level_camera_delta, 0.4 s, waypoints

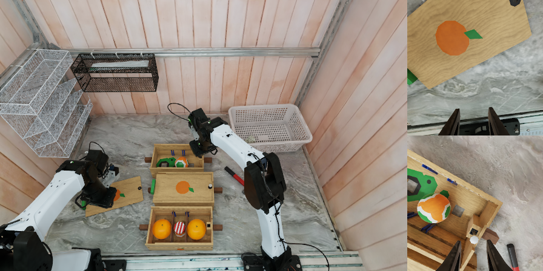R -12 759 537, -17 94 30, 87 0 49, 31. L -358 783 314, -1 100 0, 98 1 -22, 31. Camera 882, 0 77 63, 100 0 0

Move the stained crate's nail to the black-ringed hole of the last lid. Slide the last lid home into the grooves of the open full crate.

R500500500500500500499 L400540530502458499499
